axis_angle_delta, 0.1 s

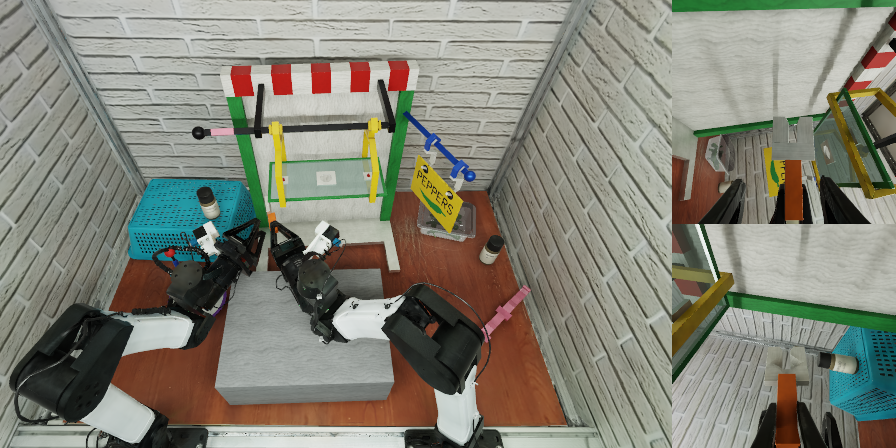R 384 70 260, 87 47 15, 19 -4 -98, 14. L 385 115 251, 83 -53 17, -17 5 98, 51. Camera -115 -57 903, 62 0 -78, 0 -100 1

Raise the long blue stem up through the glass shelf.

right position: -0.1 0.0 0.0; rotation: -0.16 -0.70 0.70 0.1; gripper: 0.0
left position: -1.1 0.7 0.5; rotation: -0.28 -0.92 -0.27 1.7; gripper: 5.2
